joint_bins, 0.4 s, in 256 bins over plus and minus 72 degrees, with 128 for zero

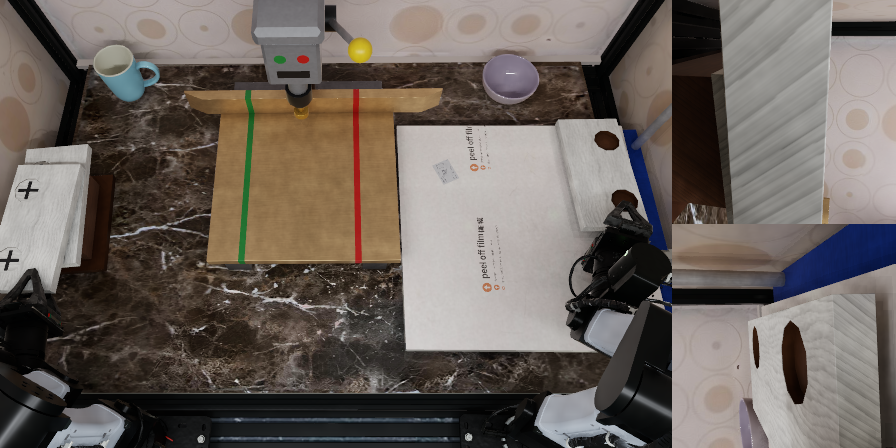R joints -29 93 20 53 -7 82, 346 -488 103, 87 -38 -32, -34 4 -94, 73. L joints 63 88 7 64 50 -76, 245 495 115, 96 19 -18, 18 3 98, 22. Camera -6 -15 942, 39 1 -92, 0 -100 -1

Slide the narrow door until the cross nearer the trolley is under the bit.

131 86 154 48 126 79 200 121 91 135 98 132 119 0
